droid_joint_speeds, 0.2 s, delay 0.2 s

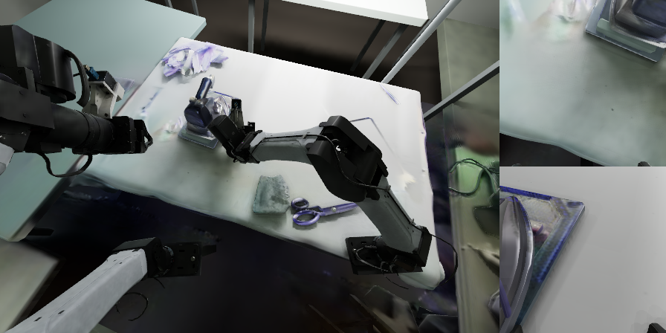R joints 53 147 102 1 46 35, 452 95 13, 87 -2 -49, -4 -100 -2, 78. L joints 6 67 67 -67 2 5, 258 329 214, 41 0 -91, 1 -100 0, 70. Camera 38 78 562, 39 -3 -92, -4 -100 2

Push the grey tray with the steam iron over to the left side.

[-0.07, -0.62, -0.70, 0.01, -0.29, -0.11, 0.16, 0.00, 0.00, 0.00, 0.00, 0.00, 0.00, 0.26]
